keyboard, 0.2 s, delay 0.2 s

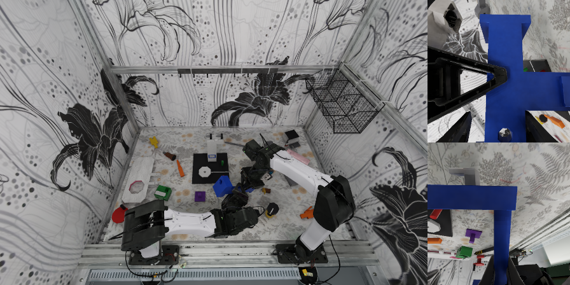R 133 755 367, -36 92 -15, 37 -1 -93, 12. L 92 734 347, 18 31 93, -47 86 -19, 57. Camera 895, 0 77 64, 100 1 0

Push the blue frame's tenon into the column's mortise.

R> x12 L> a10 r3 s19 k1 l1
